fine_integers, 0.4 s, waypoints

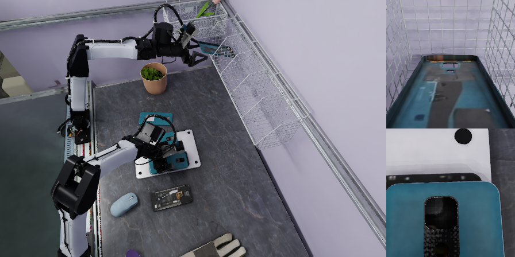R 381 -11 33, 56 -3 -83, -6 -100 0, 76. L 607 335 298, 97 -2 -23, -1 -100 1, 93. Camera 352 -465 929, 15 55 -82, 97 -26 0
38053,-1054,3280,29888,-871,9213,7570,60682,33543,29773,24532,-94,19358,9262

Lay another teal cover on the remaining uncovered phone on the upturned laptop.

38899,-321,3440,29983,-990,9669,6244,60901,33828,31250,24237,48,19747,9320
